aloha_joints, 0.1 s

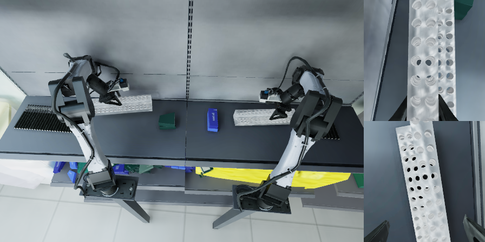R joints -17 128 110 -77 -18 -106, 409 -381 88, 1 33 -94, 100 -3 0, 91. L joints 18 119 98 -75 30 99, 383 348 108, 6 -50 -86, -98 -19 4, 32. Camera -187 13 855, 54 3 -84, 8 -100 2
[0.321, 2.084, 1.709, -1.317, 0.529, 1.719, 0.34, -0.294, 2.236, 1.914, -1.348, -0.317, -1.849, 0.99]

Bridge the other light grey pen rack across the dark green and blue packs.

[0.253, 1.956, 1.652, -1.299, 0.536, 1.650, 0.00, -0.294, 2.236, 1.914, -1.348, -0.317, -1.849, 1.00]
